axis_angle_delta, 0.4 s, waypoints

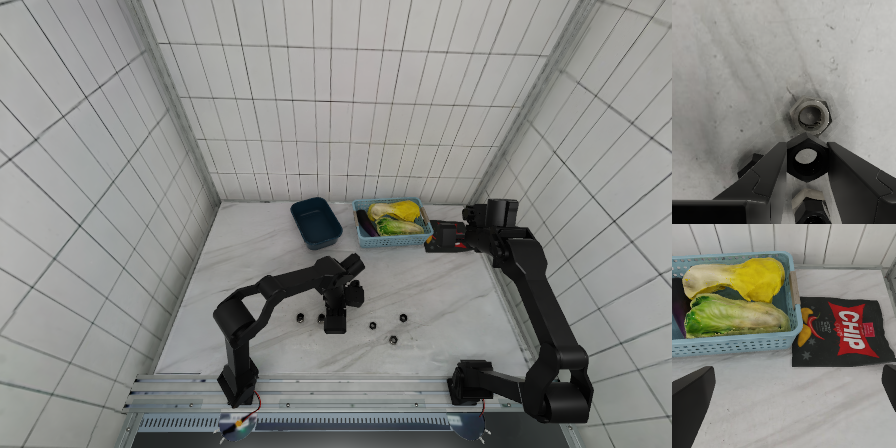R 350 -304 292, 77 0 -64, 1 -100 1, 86. L 212 40 48, -3 -14 -99, -100 3 3, 17. Camera -143 68 880, 66 -2 -75, 0 -100 2

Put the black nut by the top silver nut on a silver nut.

right position: 0.0 0.0 0.0
left position: -0.6 0.5 -0.2; rotation: -0.14 -0.04 -0.99 0.7; gripper: 0.0
